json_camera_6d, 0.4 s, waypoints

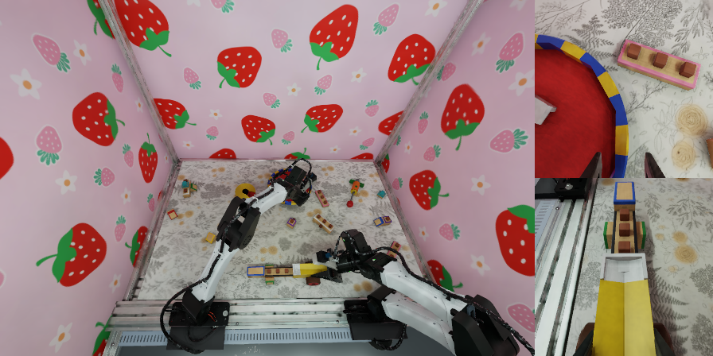R 166 331 786, -84 35 40, -1 -76 65, 38. L 166 86 1016, 48 22 85, 61 62 -50, 31. Camera 904, 2 -63 -78
{"right": {"position": [0.166, 0.331, 0.786], "rotation": [-0.536, -0.542, -0.648, -0.011, -0.762, 0.647], "gripper": 0.038}, "left": {"position": [0.166, 0.086, 1.016], "rotation": [0.634, -0.757, -0.160, 0.609, 0.616, -0.499], "gripper": 0.031}}

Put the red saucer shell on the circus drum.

{"right": {"position": [0.165, 0.343, 0.795], "rotation": [-0.523, -0.543, -0.657, -0.021, -0.763, 0.646], "gripper": 0.000}, "left": {"position": [0.173, 0.091, 1.037], "rotation": [0.636, -0.756, -0.156, 0.612, 0.617, -0.495], "gripper": 0.031}}
